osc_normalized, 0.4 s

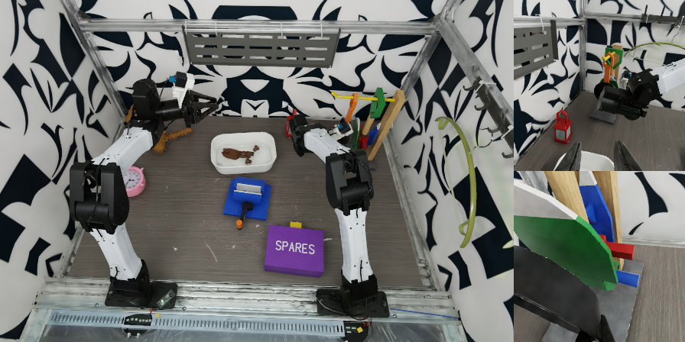R 503 -314 128, 36 -86 -38, -93 -31 -19, 5. L 467 114 338, 28 -96 -2, -96 -28 2, 28. Camera -169 -36 925, 56 2 -82, 4 -100 0

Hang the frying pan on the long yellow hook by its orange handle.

[-0.015, -0.070, -0.045, -0.004, 0.006, -0.003, 1.00, 0.000, 0.000, 0.000, 0.000, 0.000, 0.000, 0.38]
